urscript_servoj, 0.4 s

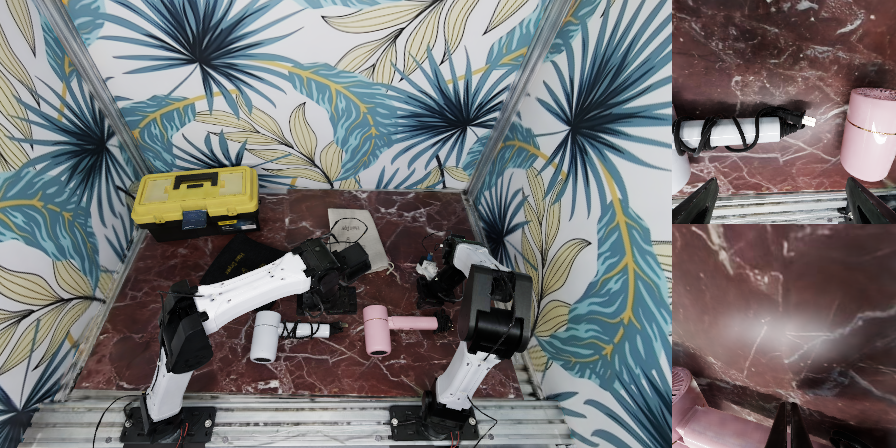R joints -13 104 65 -60 -17 -16, 281 -316 27, -10 32 -94, 1 -95 -33, 0. L joints -60 119 113 -77 -2 -61, 221 -58 132, 7 -6 -100, 1 -100 6, 89. Camera -111 -58 886, 62 -2 -78, -1 -100 2
servoj([-0.2216, 1.8209, 1.1377, -1.0422, -0.3011, -0.2761]) # right
rq_move(255) # right
servoj([-1.0402, 2.0826, 1.9636, -1.3521, -0.0425, -1.0660]) # left
rq_move(4) # left

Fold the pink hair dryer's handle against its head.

servoj([-1.0038, 2.2587, 2.1857, -1.2288, 0.1512, -1.0428]) # left
rq_move(1) # left
